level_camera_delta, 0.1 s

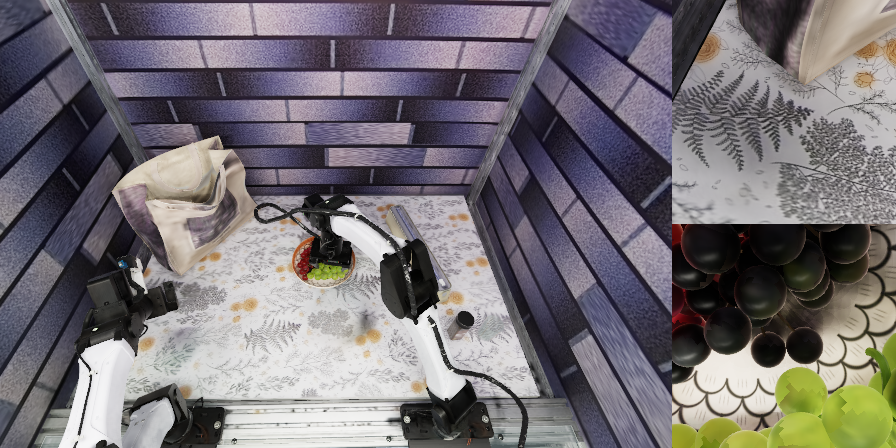R -6 779 509, -2 100 2, 99 2 -13, 66. L -446 720 383, -24 68 70, 94 0 33, 94. Camera 870, 1 76 65, 100 -1 0

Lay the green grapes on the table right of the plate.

R499461489502499499495 L500500500
